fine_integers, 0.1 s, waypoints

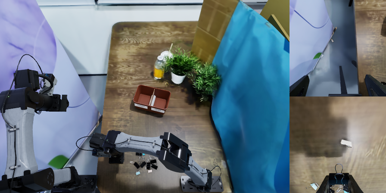R 120 99 59, 3 0 -100, 100 1 3, 31. L 274 352 312, 46 0 -89, 0 -100 0, 92. Camera -111 -20 965, 55 -1 -84, 0 -100 1
11986,9903,5940,21977,22095,377,3087,27426,35206,31208,-30512,64,-7394,9217

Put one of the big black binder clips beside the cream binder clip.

13305,12686,2288,24905,19159,-92,0,27440,35205,31233,-30506,67,-7413,9220
